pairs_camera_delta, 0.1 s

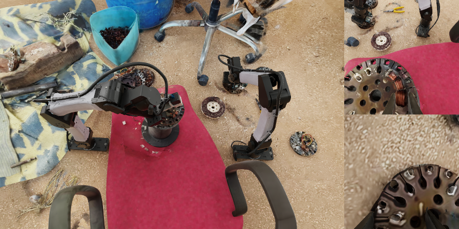R 354 -219 1224, 15 -14 98, 99 7 -14, 59. L -11 -2 760, 67 16 72, 20 90 -38, 14. Camera 1043, 0 -43 -90

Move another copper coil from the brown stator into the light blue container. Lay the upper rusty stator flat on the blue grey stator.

R: position x=-2 y=-24 z=-24 rotation rx=+4.6 ry=-1.0 rz=+1.3 grip=-40 | L: position x=+1 y=-2 z=-2 rotation rx=+0.4 ry=+0.4 rz=-0.4 grip=-14
